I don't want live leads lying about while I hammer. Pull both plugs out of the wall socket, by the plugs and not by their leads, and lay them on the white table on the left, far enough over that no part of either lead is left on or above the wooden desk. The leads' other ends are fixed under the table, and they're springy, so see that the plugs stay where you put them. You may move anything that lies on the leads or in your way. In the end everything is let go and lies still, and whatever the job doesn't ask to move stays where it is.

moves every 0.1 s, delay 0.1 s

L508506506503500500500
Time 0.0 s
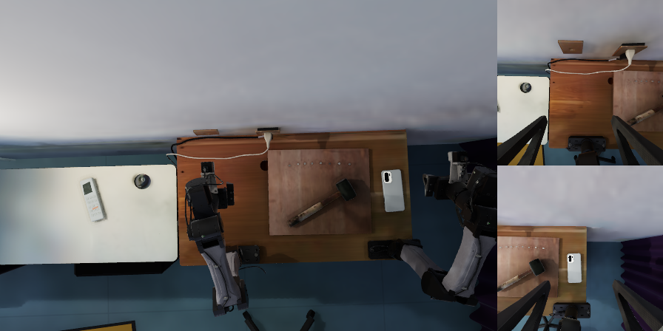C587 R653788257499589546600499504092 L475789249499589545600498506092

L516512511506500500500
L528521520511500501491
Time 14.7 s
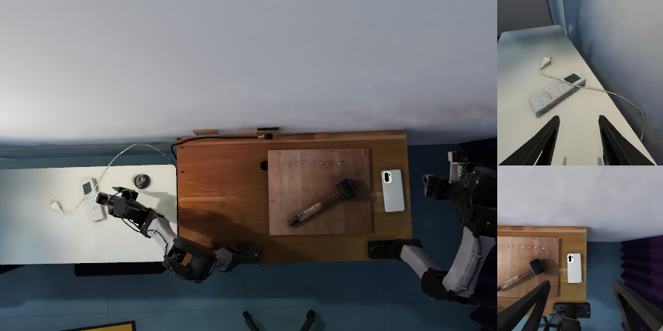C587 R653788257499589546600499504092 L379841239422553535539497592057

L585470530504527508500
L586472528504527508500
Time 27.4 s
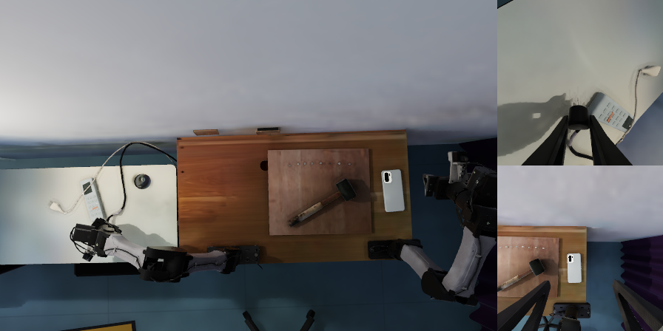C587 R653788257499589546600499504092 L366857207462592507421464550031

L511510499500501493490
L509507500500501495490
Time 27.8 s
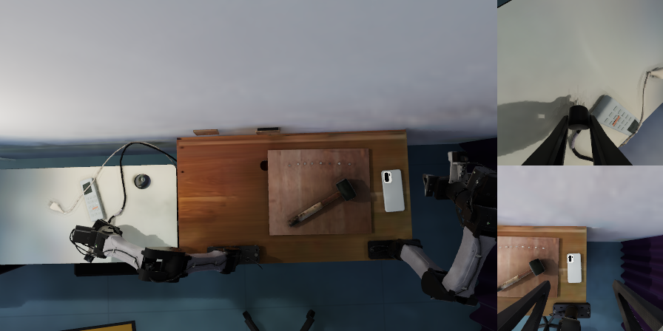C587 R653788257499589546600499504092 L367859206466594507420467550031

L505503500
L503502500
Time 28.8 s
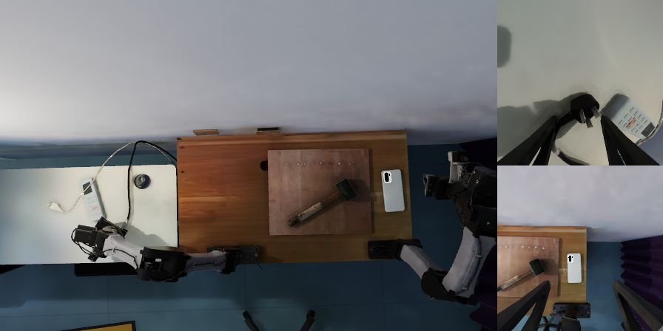C587 R653788257499589546600499504092 L371862205473596506418473551063

L492491502501500505500
L492491502501500505500
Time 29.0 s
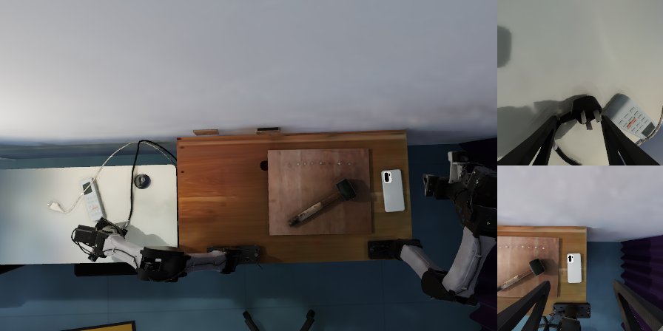C587 R653788257499589546600499504092 L371862205472596506418473551063

L496481501501500506500
L502471500501500506500
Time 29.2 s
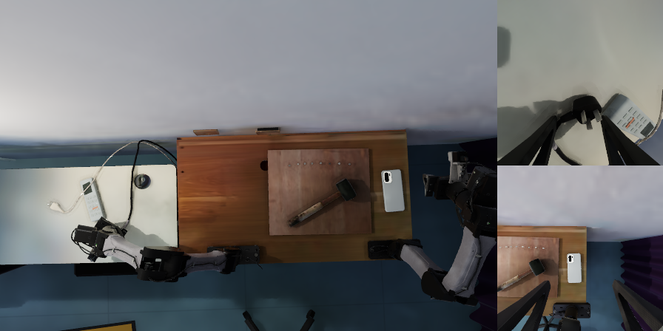C587 R653788257499589546600499504092 L370862206472596507418472551063

L511456498501501507500
L516442497501503509500
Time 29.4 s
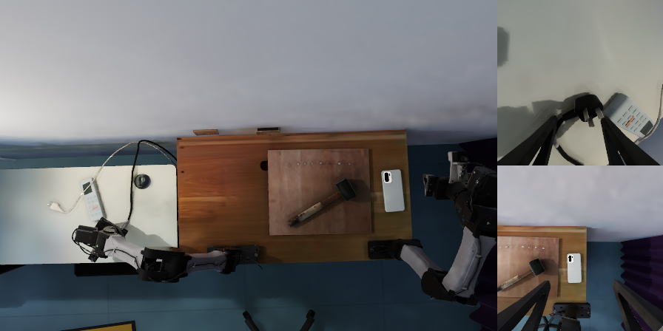C587 R653788257499589546600499504092 L371860205471595507419471550063

L528438494498510510500
L540443492495517509500
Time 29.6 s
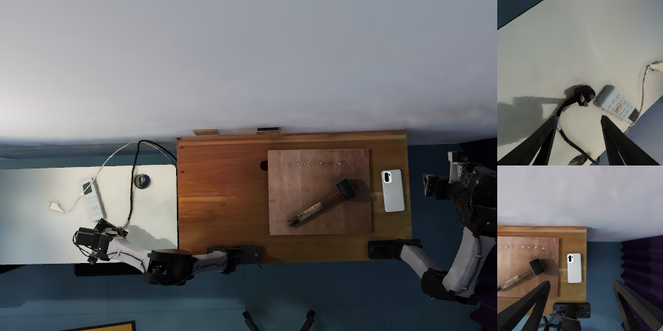C587 R653788257499589546600499504092 L373851205465593508421466552063

L551450490492524507500
L555454489490529507500
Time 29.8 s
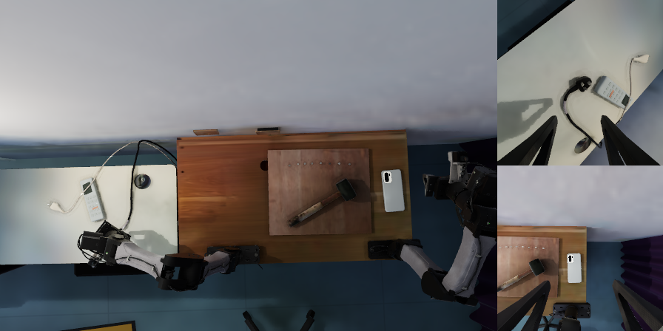C587 R653788257499589546600499504092 L379842204461592509427463558063

L551459490490529506500
L547463491491527505500
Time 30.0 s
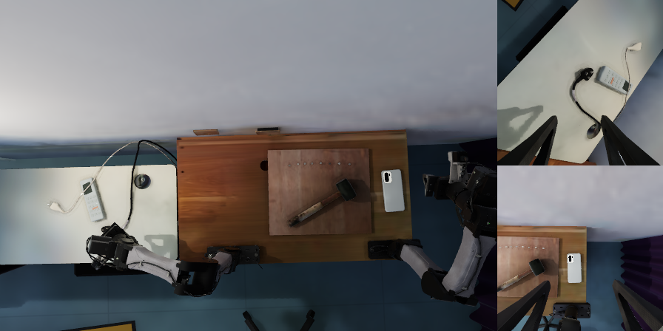C587 R653788257499589546600499504092 L390833202457590510441464572063

L536474492492522504500
L530483493494517502500
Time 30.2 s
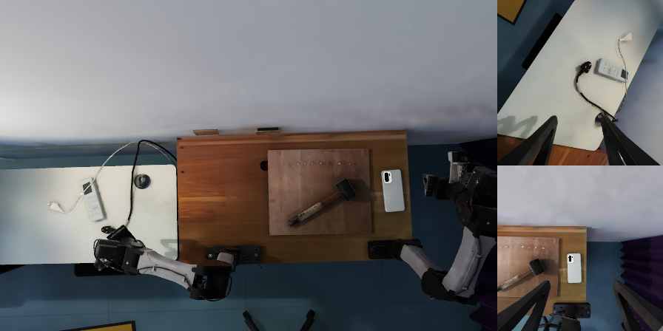C587 R653788257499589546600499504092 L395827201455588512451464580063

L519492494496511500500
L511496495498506499500
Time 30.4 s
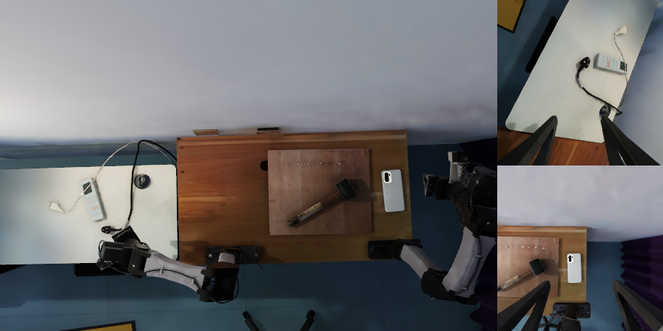C587 R653788257499589546600499504092 L398826201455588513458466584063

L506498496
L505497495
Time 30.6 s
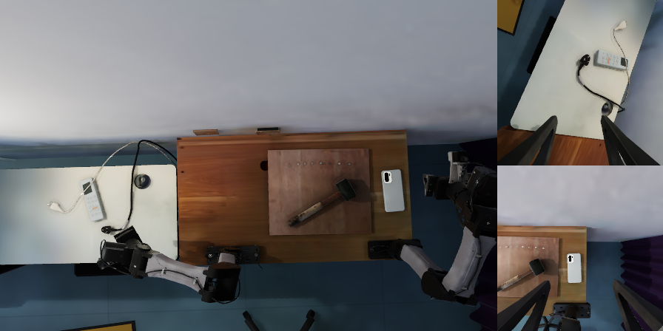C587 R653788257499589546600499504092 L399826201456589513460467585063

L504497495
L504497495
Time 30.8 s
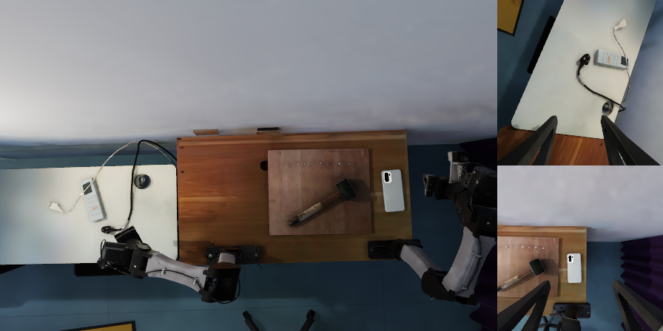C587 R653788257499589546600499504092 L399826201456589513460468586063

L503497496
L503497498
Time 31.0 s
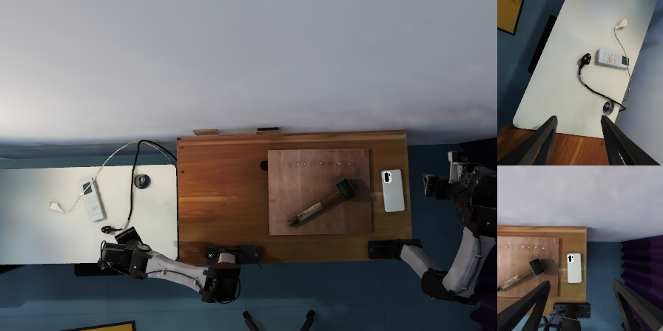C587 R653788257499589546600499504092 L400826200456589513460468585063

L502498499
hold
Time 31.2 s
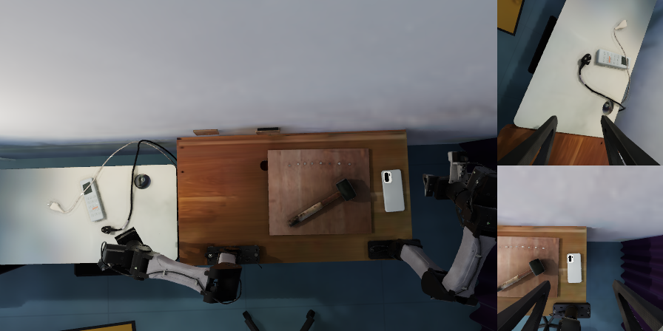C587 R653788257499589546600499504092 L400825200456589513460467585063

hold
hold
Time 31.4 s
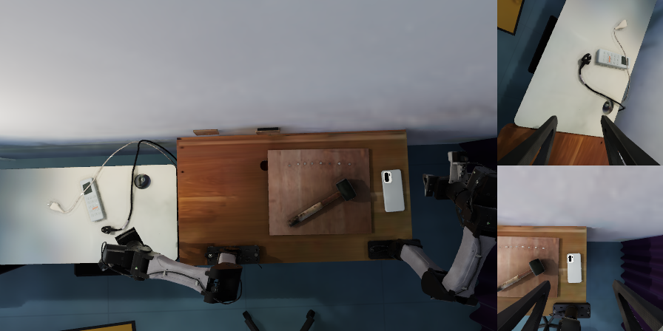C587 R653788257499589546600499504092 L400825200456589513459467585063

hold
hold
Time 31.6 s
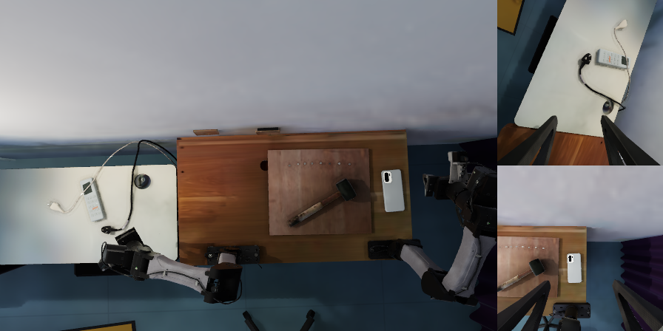C587 R653788257499589546600499504092 L400825200456589513459467585063

hold
hold
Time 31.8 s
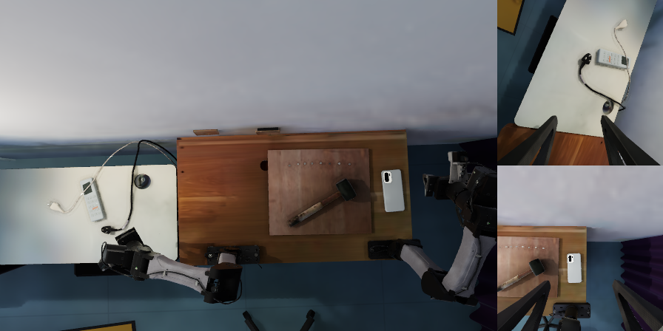C587 R653788257499589546600499504092 L400825200456589513459467585063

hold
hold
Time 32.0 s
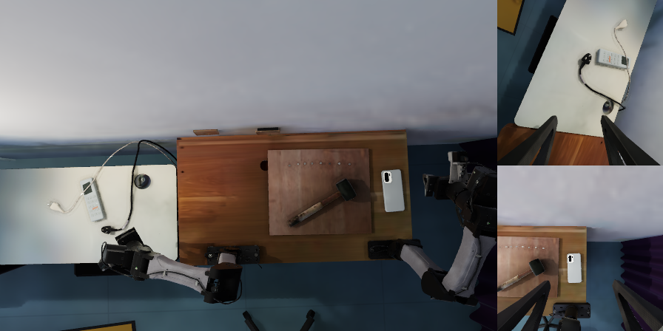C587 R653788257499589546600499504092 L400825200456589513459467585063

hold
hold
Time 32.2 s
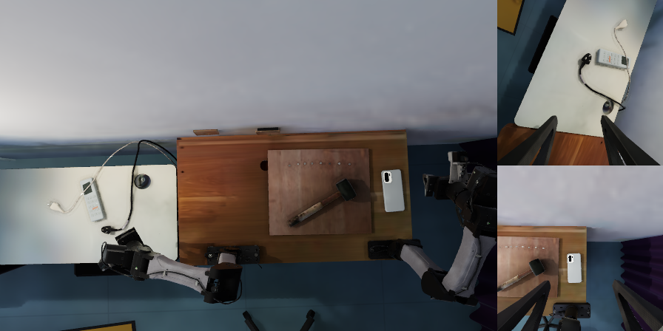C587 R653788257499589546600499504092 L400825200456589513459467585063

hold
hold
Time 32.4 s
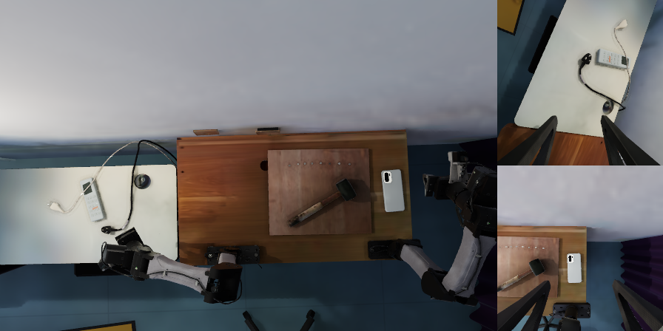C587 R653788257499589546600499504092 L400825200456589513459467585063

done
